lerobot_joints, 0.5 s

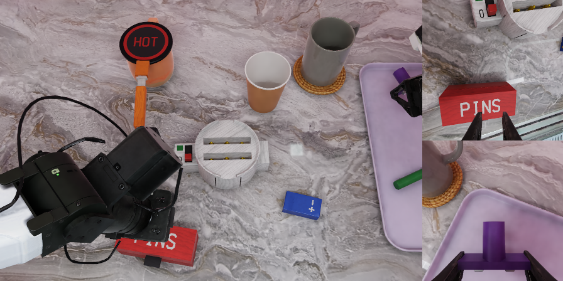R joints -14 108 64 -16 -23 -31, 435 -352 54, 54 25 -80, 39 -92 -3, 66. L joints -50 74 52 -50 0 -41, 173 98 115, 20 -23 -95, -17 -97 19, 23. Camera -5 1 723, 45 2 -89, 1 -100 -2
{"right_j1.pos": -13.7, "right_j2.pos": 108.3, "right_j3.pos": 64.1, "right_j4.pos": -16.1, "right_j5.pos": -23.0, "right_j6.pos": -31.4, "right_grip.pos": 70, "left_j1.pos": -50.1, "left_j2.pos": 74.3, "left_j3.pos": 51.8, "left_j4.pos": -49.7, "left_j5.pos": 0.0, "left_j6.pos": -41.5, "left_grip.pos": 24}

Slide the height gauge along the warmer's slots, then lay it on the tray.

{"right_j1.pos": -9.5, "right_j2.pos": 98.1, "right_j3.pos": 52.4, "right_j4.pos": -11.7, "right_j5.pos": -33.5, "right_j6.pos": -34.7, "right_grip.pos": 26, "left_j1.pos": -39.6, "left_j2.pos": 76.0, "left_j3.pos": 57.6, "left_j4.pos": -45.6, "left_j5.pos": 17.9, "left_j6.pos": -34.4, "left_grip.pos": 40}
